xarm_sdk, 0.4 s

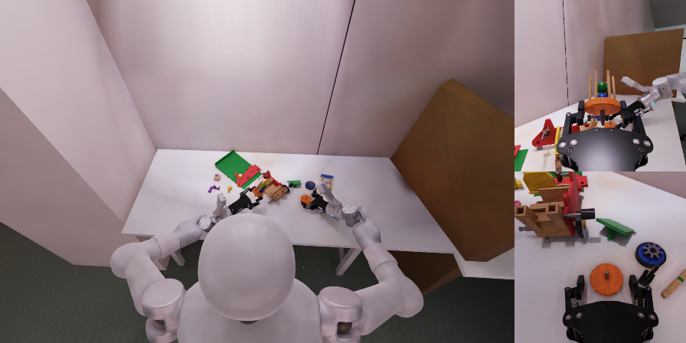R 583 -253 22, 64 58 -50, 67 -74 0, 69. L 505 11 179, 47 -81 34, -87 -50 1, 53. Camera -122 -31 1109, 63 4 -78, 4 -100 -1
right.set_servo_cartesian([583.3, -252.6, 22.2, -179.5, -59.8, 41.4])
right.set_gripper_position(849)
left.set_servo_cartesian([505.0, 10.7, 179.3, 1.0, -70.0, 118.9])
left.set_gripper_position(655)

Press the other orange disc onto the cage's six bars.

right.set_servo_cartesian([588.7, -248.0, 20.3, -179.7, -60.0, 41.6])
left.set_servo_cartesian([504.8, 10.5, 179.1, 1.0, -70.0, 118.9])
left.set_gripper_position(509)
